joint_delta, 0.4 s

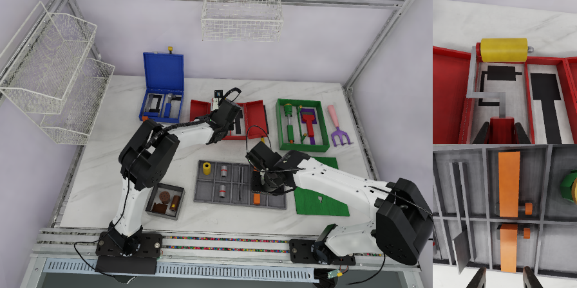R joints 47 83 51 -47 1 49, 185 -109 67, 12 12 -99, -4 -99 -13, 34. L joints -38 122 82 -6 -28 -31, 475 33 74, 77 -1 -64, 4 -100 7, 22. Camera -110 45 853, 51 0 -86, 3 -100 2

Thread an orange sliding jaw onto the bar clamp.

R499519505502499500499 L496512501498497503478
